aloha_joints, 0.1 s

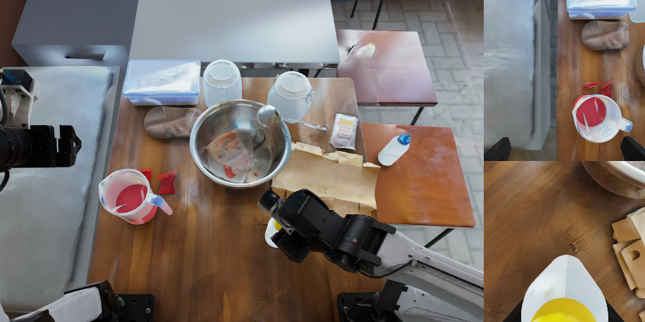R joints 56 69 44 -38 2 6, 162 -80 117, 28 36 -89, 76 -65 -3, 54. L joints 13 76 98 -84 6 12, 271 356 325, 48 0 -88, 0 -100 0, 95. Camera -2 24 861, 41 -2 -91, -1 -100 1
[0.234, 1.323, 1.709, -1.468, 0.113, 0.204, 1.00, 0.971, 1.198, 0.768, -0.672, 0.028, 0.112, 0.57]

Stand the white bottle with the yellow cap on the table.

[0.234, 1.323, 1.709, -1.468, 0.113, 0.204, 1.00, 0.980, 1.221, 0.708, -0.590, 0.067, 0.121, 0.14]
